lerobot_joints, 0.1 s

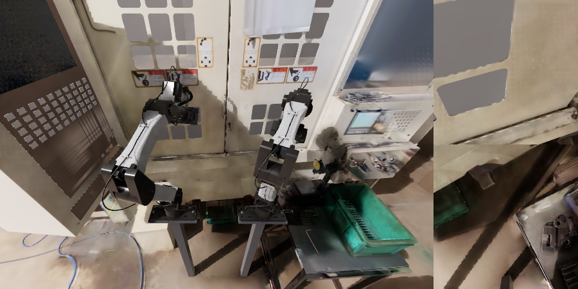R joints -29 66 82 -79 -3 -3, 214 -304 411, 41 -17 -90, -42 -91 -2, 92. L joints -14 56 76 -55 0 -3, 273 131 484, 79 -20 -58, -21 -98 4, 77. Camera -408 -1 869, 78 1 -62, 1 -100 0
{"right_j1.pos": -28.6, "right_j2.pos": 66.2, "right_j3.pos": 81.7, "right_j4.pos": -79.4, "right_j5.pos": -2.7, "right_j6.pos": -2.9, "right_grip.pos": 100, "left_j1.pos": -13.8, "left_j2.pos": 56.0, "left_j3.pos": 76.2, "left_j4.pos": -55.4, "left_j5.pos": 0.3, "left_j6.pos": -2.7, "left_grip.pos": 83}

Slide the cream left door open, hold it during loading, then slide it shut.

{"right_j1.pos": -34.9, "right_j2.pos": 62.9, "right_j3.pos": 77.3, "right_j4.pos": -76.7, "right_j5.pos": -0.8, "right_j6.pos": 0.3, "right_grip.pos": 100, "left_j1.pos": -24.3, "left_j2.pos": 51.2, "left_j3.pos": 69.1, "left_j4.pos": -45.3, "left_j5.pos": -8.6, "left_j6.pos": -7.3, "left_grip.pos": 78}
